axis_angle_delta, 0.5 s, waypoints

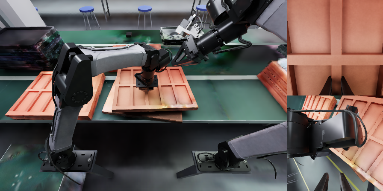R 267 -117 291, 13 68 -72, 49 -68 -56, 20. L 325 -9 79, 22 5 -97, 6 -100 -4, 15. Camera -86 -5 551, 62 2 -79, 1 -100 -1

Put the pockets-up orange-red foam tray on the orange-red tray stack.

right position: 13.1 -0.3 -9.7; rotation: -0.75 0.09 -0.65 29.2; gripper: 2.0
left position: 3.2 13.1 5.8; rotation: -0.09 0.54 -0.83 10.0; gripper: 0.0
